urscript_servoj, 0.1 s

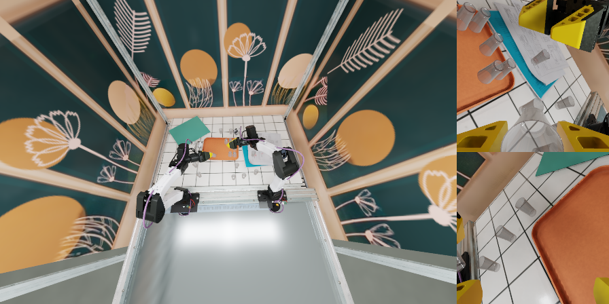R joints 24 98 61 -1 -54 9, 344 -25 167, 13 92 -37, 70 -34 -62, 70. L joints -14 59 32 -4 47 -25, 251 115 189, 38 -86 -34, -50 -51 70, 31. Camera -167 -11 946, 49 0 -87, -3 -100 -2
servoj([0.4186, 1.7179, 1.0670, -0.0193, -0.9498, 0.1641]) # right
rq_move(64) # right
servoj([-0.2427, 1.0291, 0.5627, -0.0615, 0.8283, -0.4438]) # left
rq_move(169) # left

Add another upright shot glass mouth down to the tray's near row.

servoj([0.4328, 1.5560, 0.7863, 0.5914, -0.9501, 0.6419]) # right
rq_move(63) # right
servoj([-0.2807, 1.1066, 0.4535, 0.5031, 0.9021, -0.8204]) # left
rq_move(205) # left
